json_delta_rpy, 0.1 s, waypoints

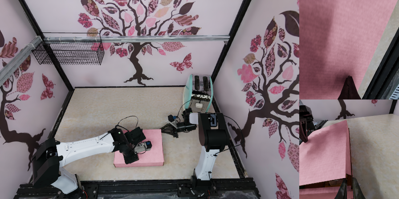R 298 -145 83, 0 96 -28, 100 -2 -8, 10. L 142 19 84, 4 -18 -98, -95 -30 2, 0. Camera -143 -54 879, 65 -2 -76, -3 -100 0

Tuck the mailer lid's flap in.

{"right": {"position": {"x": -7.0, "y": -26.2, "z": 15.0}, "rotation": {"roll": -0.5, "pitch": 1.0, "yaw": 0.7}}, "left": {"position": {"x": 0.8, "y": 1.0, "z": -3.7}, "rotation": {"roll": 0.6, "pitch": -0.1, "yaw": 0.1}}}
